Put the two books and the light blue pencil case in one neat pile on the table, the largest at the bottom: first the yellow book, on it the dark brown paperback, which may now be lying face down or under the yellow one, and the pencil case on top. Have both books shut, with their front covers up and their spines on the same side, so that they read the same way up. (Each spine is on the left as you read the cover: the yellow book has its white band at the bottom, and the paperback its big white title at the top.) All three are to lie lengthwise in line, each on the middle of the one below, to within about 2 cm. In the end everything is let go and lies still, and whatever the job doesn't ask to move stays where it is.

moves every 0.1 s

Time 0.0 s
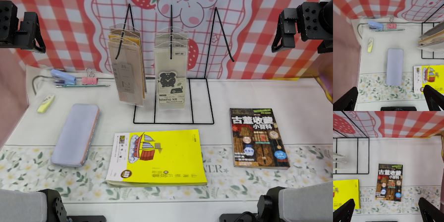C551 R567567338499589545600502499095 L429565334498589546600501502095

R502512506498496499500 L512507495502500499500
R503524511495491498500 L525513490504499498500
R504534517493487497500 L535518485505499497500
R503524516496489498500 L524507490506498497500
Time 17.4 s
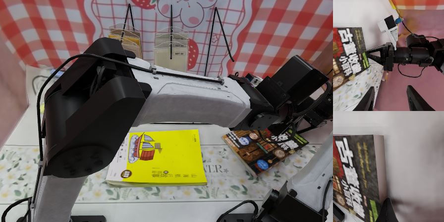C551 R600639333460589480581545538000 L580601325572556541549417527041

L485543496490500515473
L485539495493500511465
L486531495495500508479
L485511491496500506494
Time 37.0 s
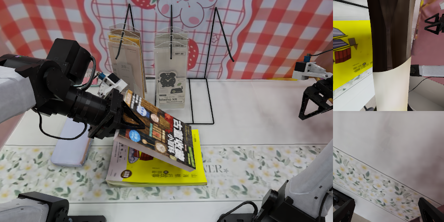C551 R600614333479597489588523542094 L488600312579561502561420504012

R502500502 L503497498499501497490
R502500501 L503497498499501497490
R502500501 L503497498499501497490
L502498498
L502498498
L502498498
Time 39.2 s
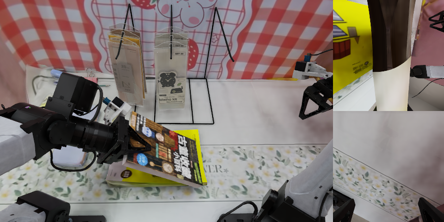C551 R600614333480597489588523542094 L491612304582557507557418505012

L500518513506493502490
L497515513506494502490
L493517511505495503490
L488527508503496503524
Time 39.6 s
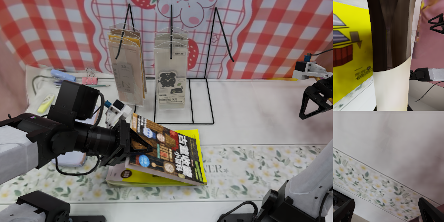C551 R600614333480597489588523542094 L492614305583555510555417503014

L484537506502496504524
L484541505502496505529
L489536502503498504511
L488525502504499503512
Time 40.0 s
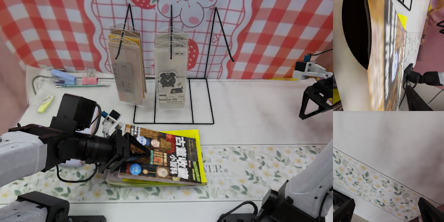C551 R600614333480597489588523542094 L488624306581557511557418507046

L485517503505499502507
L480512502504499502506
L477512497502500503500
L475511492499501504500
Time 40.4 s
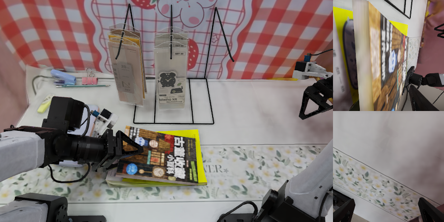C551 R600614333480597489588523542094 L482626308582555516555417504054

L475509490498502504500
L476507490499503503500
L477506488499504503500
L478505485498504503500
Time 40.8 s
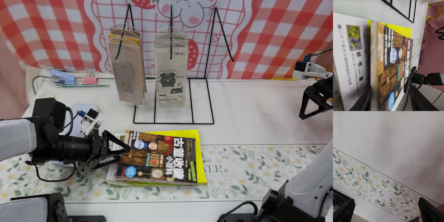C551 R600614333480597489588523542094 L473626310581556519556417504054

L480501485497505502500
L487503483496505503500
L488493481495505502500
L488481480494504502500
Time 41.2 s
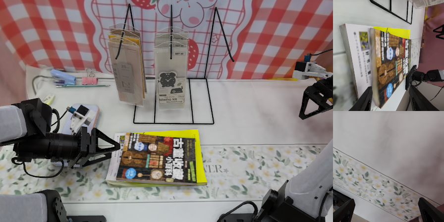C551 R600614333480597489588523542094 L468623310581555520556417500054

L490484482494503502500
L497493480492504502500
L504504476490504502500
L503507479490503502500
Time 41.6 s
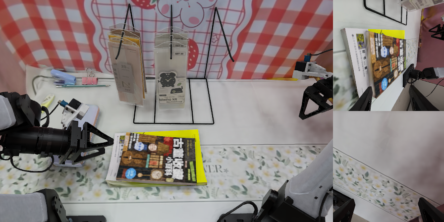C551 R600614333480597489588523542094 L466618310582554520556417499054

L502508482492502503500
L501508484492502503500
L501508484492502503500
L501509484492502503500
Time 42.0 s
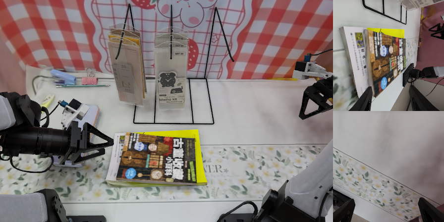C551 R600614333480597489588523542094 L466618310582554519556417498054

L501509485492502503500
L501509485492502503500
L501509485491501503500
L501509485491501503500
L501509485491501503500
L501509485491501503500
L501509485491501503500
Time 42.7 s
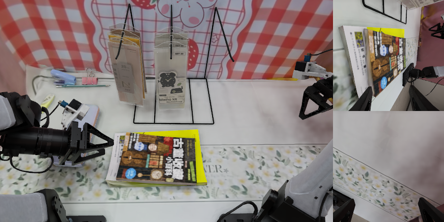C551 R600614333480597489588523542094 L466618309582555519556417499054

L500509486492501503500
L500508488493501502500
L500506491495501501500
L501504494497501501500
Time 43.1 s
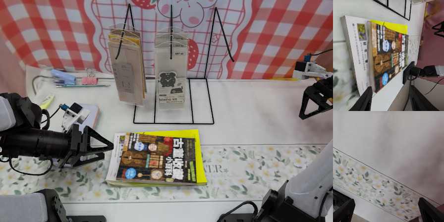C551 R600614333480597489588523542094 L466619307581557516557418502054

L501504495
L501504495
L500504496
L500504496
L500504496
L500504496
L500504496
L501503496
L501503496
L501503496
L500502497
L500502497
L500502497
L500502497
L501502497
L501502498
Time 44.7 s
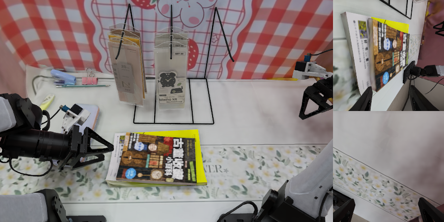C551 R600614333480597489588523542094 L466620306581557515557418503054

L501502498
L500502498
L500502498
L500502498
L500502498
L493501502496503507500
L486501507494506514500
L476498516492508520512
L470497521491509523512
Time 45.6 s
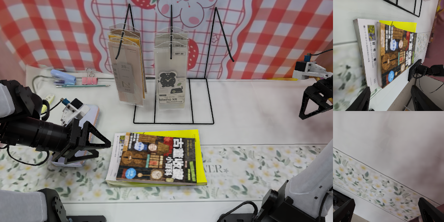C551 R600614333480597489588523542094 L462619310573567508567426502062

L466499522488509524517
L464500522487508524511
L473502513489506518506
L472502513489505518519
